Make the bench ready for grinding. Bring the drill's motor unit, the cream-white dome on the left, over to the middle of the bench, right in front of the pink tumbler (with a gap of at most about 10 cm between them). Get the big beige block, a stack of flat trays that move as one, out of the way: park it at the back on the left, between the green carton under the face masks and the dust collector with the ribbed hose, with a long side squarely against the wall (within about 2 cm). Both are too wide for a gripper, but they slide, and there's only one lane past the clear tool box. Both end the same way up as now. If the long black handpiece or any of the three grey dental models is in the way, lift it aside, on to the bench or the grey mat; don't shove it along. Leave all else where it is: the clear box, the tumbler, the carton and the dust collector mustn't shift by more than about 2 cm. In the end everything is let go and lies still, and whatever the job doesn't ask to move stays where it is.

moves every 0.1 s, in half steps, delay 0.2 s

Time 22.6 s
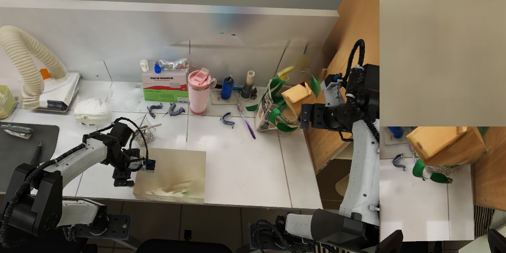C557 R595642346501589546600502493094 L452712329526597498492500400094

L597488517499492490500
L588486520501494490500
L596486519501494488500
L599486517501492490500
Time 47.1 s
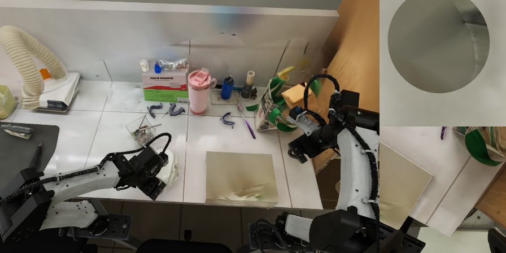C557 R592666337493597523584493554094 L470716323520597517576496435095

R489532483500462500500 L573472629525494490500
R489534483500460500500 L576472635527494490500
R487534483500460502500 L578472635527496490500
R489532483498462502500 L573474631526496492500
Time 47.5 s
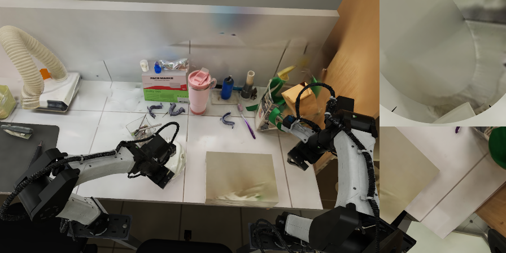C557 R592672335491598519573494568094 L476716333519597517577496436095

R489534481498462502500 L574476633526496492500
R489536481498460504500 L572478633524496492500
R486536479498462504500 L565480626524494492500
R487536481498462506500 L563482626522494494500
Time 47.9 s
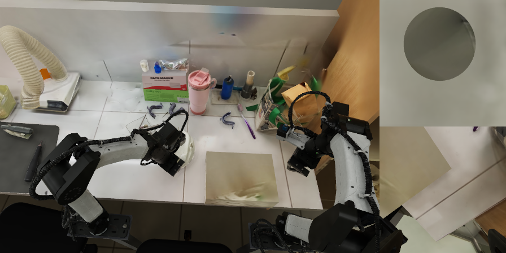C557 R591677332489598515559495581094 L486715345520596519576496435095

R486538479498460506500 L563484624520494497500
R487536481496462506500 L556488618520494499500
R486542477495458508500 L550490613518494499500
R484548475495452508500 L544492605516494499500
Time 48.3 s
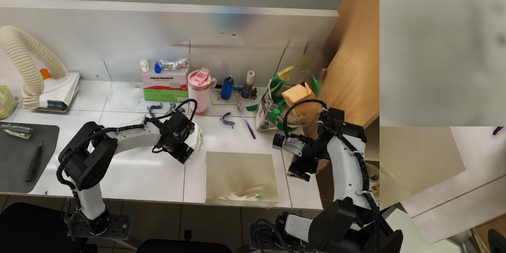C557 R590683330487599511543495590094 L495714357522595521576496435095

R484554471493452511500 L515474569514494501500
R484552473493456511500 L493456541514494501500
R486540479495462510500 L475448520514494503500
R487530483497472510500 L471438512512494503500
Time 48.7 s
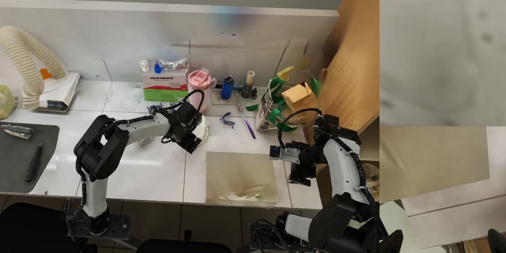C557 R589690328485599506523498597094 L501713365524594522576496435095

R487520485497480510500 L467442508510494505500
R487516485495488510500 L464460503507494510500
R487514485493492511500 L462476503503494512500
R487514483493494511500 L464482505503494512500
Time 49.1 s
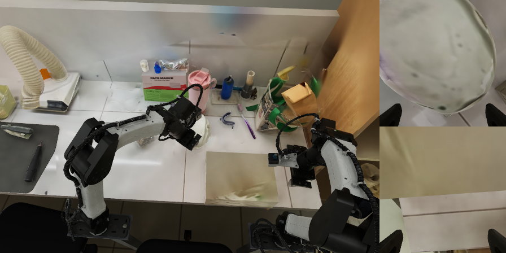C557 R589693327484599504509497600094 L501704365528592526576495435095

R487514481493494511500 L466482506505494512500
R487512481493496511500 L469478508505494510500
R487512481493496511500 L471478510507494510500
R487512483493496511500 L471478510507494510500
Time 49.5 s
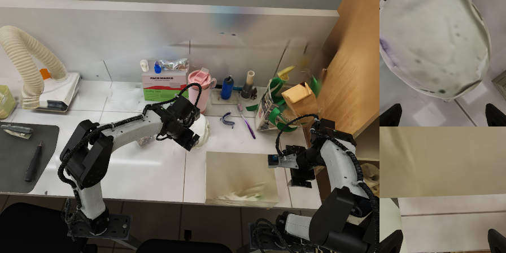C557 R589694327484599504506497600094 L500701363527593525576496435095

R487512481491498511500 L473482512507494510500
R489510483491500511500 L475486514507494510500
R487510483491500511500 L477490516507494510500
R487508483491500511500 L477492518507494510500
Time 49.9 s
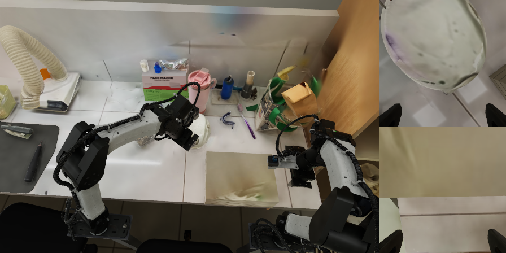C557 R589695327483599504504497600094 L499699362527593525576496435095

R487508483493500511500 L479490520507494508500
R489506483493500509500 L481490519507494508500
R491504485494500506500 L487488517506496504500
R493500488494500504500 L495488512506498502500
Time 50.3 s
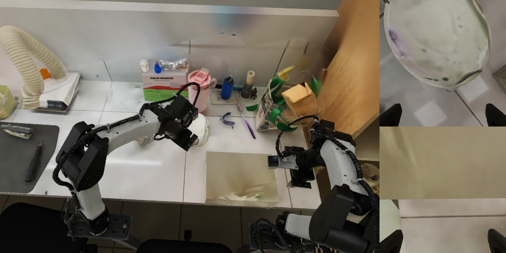C557 R589696326481598503504498600094 L497700362524594525577498436095

R495500488494500502500 L501490508
R495500488 L502494506
R497498490 L504498504
R497498492
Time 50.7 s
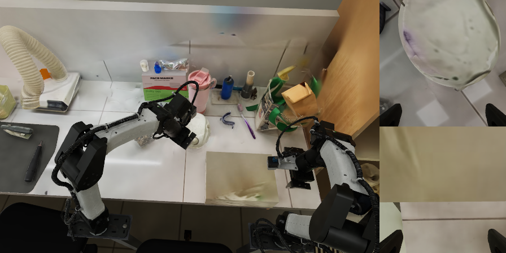C557 R588696326479598502504499600094 L495698364522593528578501437095

R500500496
R500500498
hold
hold
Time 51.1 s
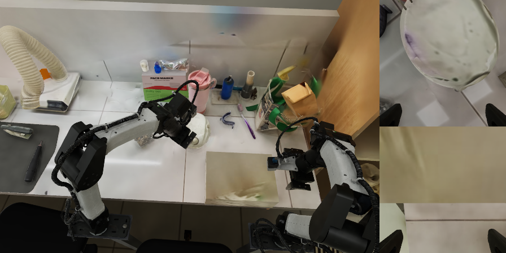C557 R588696325479598500504501600094 L496698364522593528577501437095

R508528499
R516558499500502500500
R520562505
R512556521510502495500
R496548534516500493500
